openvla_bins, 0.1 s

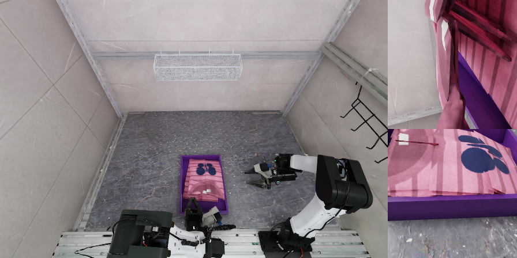R 257 233 744, -94 18 28, 4 -78 63, 47. L -6 308 679, -4 -58 82, -9 82 57, 9. Camera 801, 0 -64 -77

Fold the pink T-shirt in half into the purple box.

128 128 128 128 128 128 131 128 128 128 128 128 128 14
